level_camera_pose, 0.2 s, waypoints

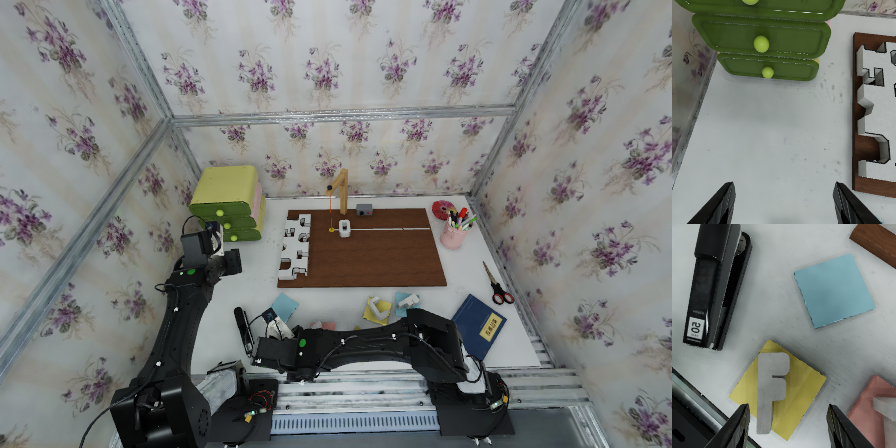R -155 792 235, -36 82 44, 77 0 63, 52. L -335 680 441, -12 71 70, 99 0 16, 67. Camera 866, -1 77 64, 100 2 0
R461698309464582544577500563052 L416670360488571570599500516067

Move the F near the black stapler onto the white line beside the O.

R461697307463582544577500564051 L416670360489571569599500516068
